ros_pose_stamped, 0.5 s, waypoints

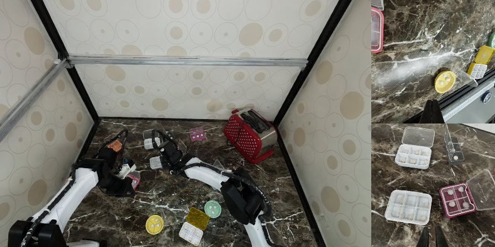R 411 74 100, 65 26 -71, 38 -92 1, 11. L 213 208 130, 0 -48 -88, -18 -87 47, 2. Camera -89 -8 900, 67 0 -74, 2 -100 1
right_pose: {position: {x: 0.4109, y: 0.0743, z: 0.0996}, orientation: {x: -0.908, y: -0.183, z: -0.371, w: 0.070}}
right_gripper: {position: 0.0106}
left_pose: {position: {x: 0.2127, y: 0.2076, z: 0.1296}, orientation: {x: 0.965, y: -0.086, z: 0.023, w: 0.245}}
left_gripper: {position: 0.0019}

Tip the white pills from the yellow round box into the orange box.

right_pose: {position: {x: 0.4124, y: 0.0216, z: 0.1108}, orientation: {x: -0.890, y: -0.226, z: -0.385, w: 0.096}}
right_gripper: {position: 0.0104}
left_pose: {position: {x: 0.1692, y: 0.1788, z: 0.0945}, orientation: {x: 0.979, y: -0.045, z: -0.096, w: 0.177}}
left_gripper: {position: 0.0182}
